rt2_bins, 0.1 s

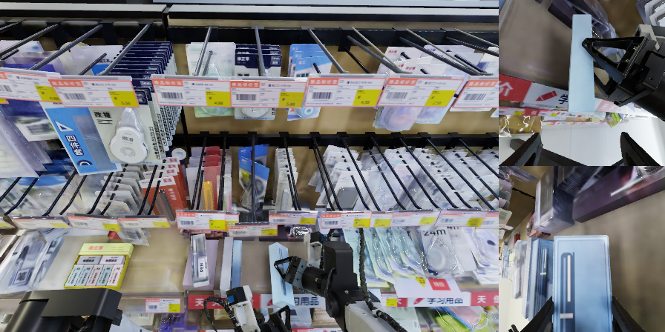R 232 -135 58, 59 56 -58, -3 -71 -71, 50. L 111 -90 79, 72 -50 -48, -2 -72 70, 74. Camera -94 -14 749, 72 -5 -69, -5 -100 1

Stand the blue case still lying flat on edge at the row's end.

0 128 128 128 128 128 128 147 131 127 127 129 128 129 54
